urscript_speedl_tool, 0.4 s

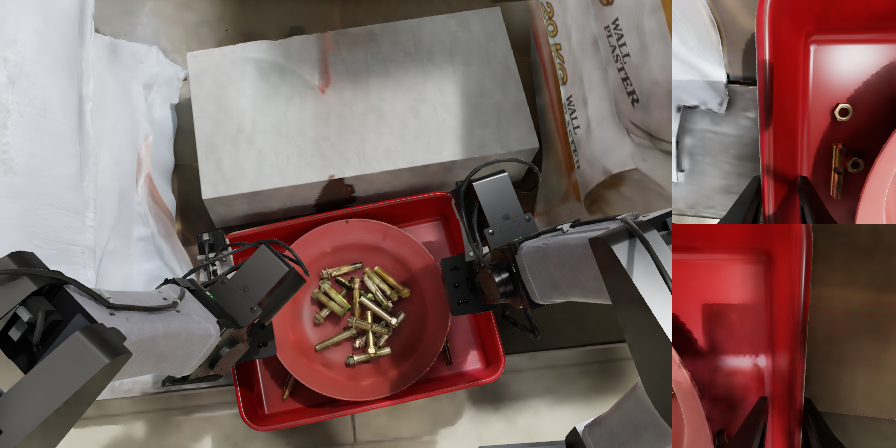R 159 877 245, -4 98 22, 98 0 20, 24. L -132 877 184, -5 97 22, 98 1 19, 26. Camera 907, -1 94 34, 100 1 0

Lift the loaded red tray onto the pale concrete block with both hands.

speedl(in_tool([0.001, 0.000, 0.000, 0.00, -0.01, 0.02]), a=5) # right
rq_move(241) # right
speedl(in_tool([0.002, 0.003, 0.000, -0.02, 0.00, -0.02]), a=5) # left
rq_move(238) # left
